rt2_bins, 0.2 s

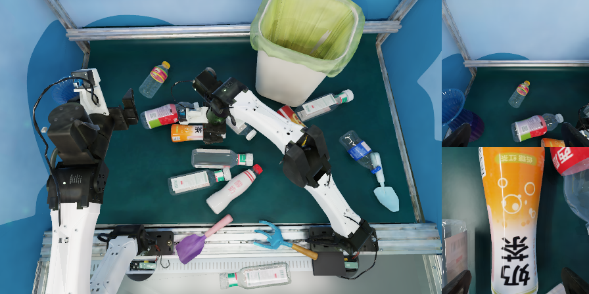R 358 99 56, -4 32 -95, 100 1 -3, 90. L 339 311 332, 93 2 -36, 2 -100 0, 89. Camera 24 55 878, 31 0 -95, -2 -100 -1

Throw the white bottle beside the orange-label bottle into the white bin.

0 129 132 121 128 128 129 0 128 128 128 128 128 128 1
